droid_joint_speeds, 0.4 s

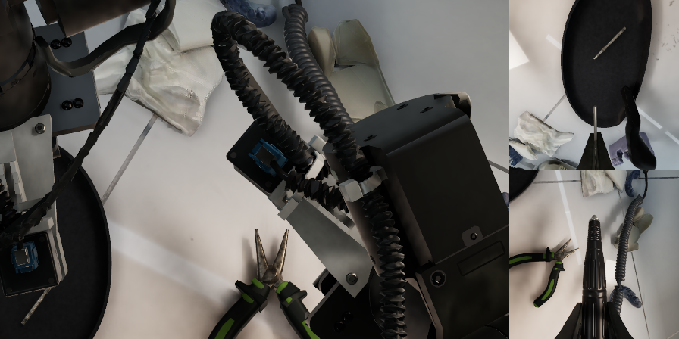R joints 57 81 48 -26 7 -25, 202 -39 102, 37 36 -85, 92 -24 31, 23. L joints -37 80 47 -55 0 102, 173 179 63, 2 -1 -100, -65 76 -2, 1. Camera -24 -77 753, 34 17 -93, 47 -88 1

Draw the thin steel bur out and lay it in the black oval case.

[0.00, 0.00, 0.00, 0.00, 0.00, 0.00, 1.00, 0.00, 0.02, 0.01, -0.01, 0.00, 0.00, 1.00]
